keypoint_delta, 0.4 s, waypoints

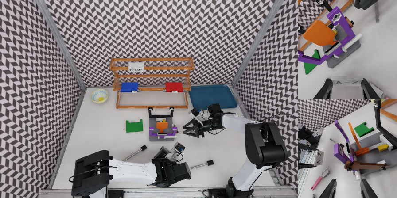R 181 765 406, -94 34 -2, 14 42 90, 40. L 69 775 292, 11 56 82, 77 48 -43, 47. Camera 875, -2 77 64, 100 2 0

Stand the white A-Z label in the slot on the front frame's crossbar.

R500501500499497495500501504 L504488528467428549526484499
